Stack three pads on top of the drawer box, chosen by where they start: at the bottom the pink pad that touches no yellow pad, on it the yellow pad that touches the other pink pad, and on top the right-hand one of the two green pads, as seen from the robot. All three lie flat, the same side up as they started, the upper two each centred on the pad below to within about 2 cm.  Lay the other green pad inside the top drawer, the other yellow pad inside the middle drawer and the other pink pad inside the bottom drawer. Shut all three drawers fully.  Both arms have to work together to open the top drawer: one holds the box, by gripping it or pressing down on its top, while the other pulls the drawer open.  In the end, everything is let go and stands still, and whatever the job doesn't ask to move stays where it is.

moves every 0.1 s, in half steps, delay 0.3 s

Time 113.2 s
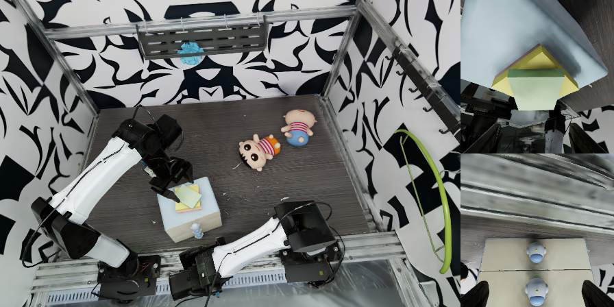C556 R474705304476577559407500463087 L464667334536591479552499585063

hold
hold
hold
hold
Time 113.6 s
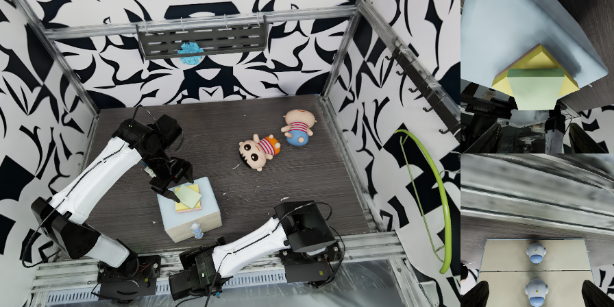C556 R474705304477577559407500463087 L464667334536591479552499585063

done
